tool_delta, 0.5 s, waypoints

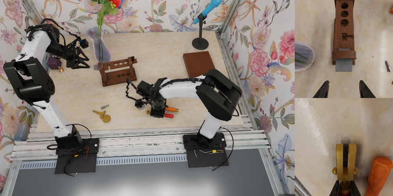R 46 808 344, 3 100 0, 19 -1 98, 15. L -312 653 555, 63 77 13, 22 -2 -98, 47. Camera 829, -1 88 47, 100 1 0

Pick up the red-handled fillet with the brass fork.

R507500502501502502485 L500500500500500500501
